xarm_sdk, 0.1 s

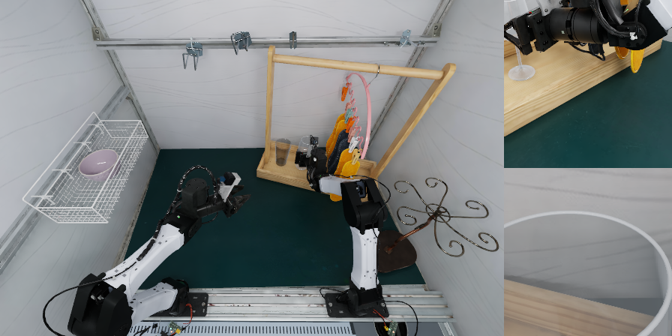R 616 -215 135, 98 0 -22, 0 -100 0, 85. L 293 76 251, 52 -82 -24, -84 -54 2, 45. Camera -130 40 866, 66 1 -75, 0 -100 -1
right.set_servo_cartesian([616.5, -215.5, 135.3, 179.5, -77.2, 0.6])
right.set_gripper_position(796)
left.set_servo_cartesian([293.4, 75.8, 250.8, 174.9, -76.3, -52.6])
left.set_gripper_position(420)

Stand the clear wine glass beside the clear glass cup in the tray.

right.set_servo_cartesian([571.4, -212.6, 164.5, 178.1, -77.1, 2.4])
right.set_gripper_position(800)
left.set_gripper_position(426)
